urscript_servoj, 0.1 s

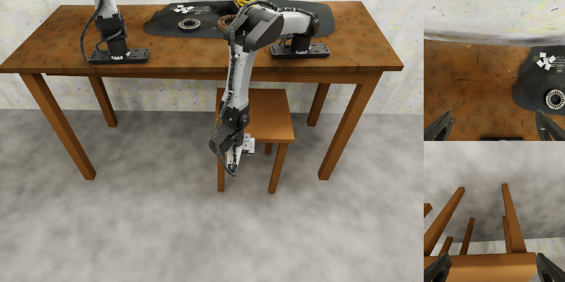R joints 138 161 80 -21 8 -32, -223 -80 -259, 24 -4 -97, 16 99 0, 93. L joints 13 77 100 -85 7 10, 273 355 312, 46 -2 -89, 2 -100 3, 93. Camera -881 0 539, 67 0 -75, -2 -100 -2
servoj([2.4140, 2.8115, 1.4025, -0.3725, 0.1371, -0.5585]) # right
rq_move(0) # right
servoj([0.2349, 1.3514, 1.7383, -1.4873, 0.1197, 0.1809]) # left
rq_move(0) # left

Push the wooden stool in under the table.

halt
